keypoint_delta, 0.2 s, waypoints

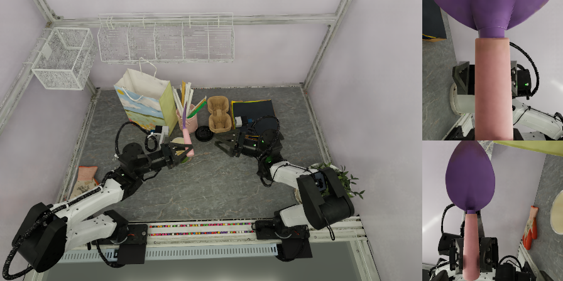R 26 718 447, -97 -4 24, 0 98 18, 70. L -75 695 396, 92 1 39, 10 -98 -19, 26. Camera 955, 0 85 53, 100 0 0

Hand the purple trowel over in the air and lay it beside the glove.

R516506493498498495499508492 L471500482476597534470545517
